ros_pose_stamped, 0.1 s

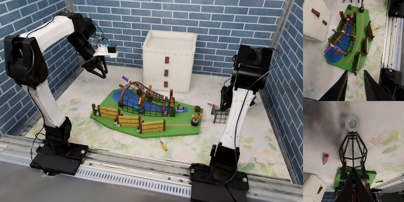R 342 -334 71, -3 26 -97, -99 -15 -1, 7. L 251 196 249, 7 -49 -87, -99 -16 1, 36. Camera -467 -153 704, 77 15 -62, 20 -98 0
right_pose: {position: {x: 0.3424, y: -0.3344, z: 0.0705}, orientation: {x: -0.753, y: 0.645, z: 0.095, w: 0.090}}
right_gripper: {position: 0.0067}
left_pose: {position: {x: 0.2514, y: 0.1960, z: 0.2494}, orientation: {x: 0.735, y: -0.627, z: 0.193, w: 0.169}}
left_gripper: {position: 0.0365}

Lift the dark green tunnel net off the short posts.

right_pose: {position: {x: 0.3391, y: -0.3347, z: 0.0695}, orientation: {x: -0.753, y: 0.645, z: 0.099, w: 0.088}}
right_gripper: {position: 0.0000}
left_gripper: {position: 0.0370}
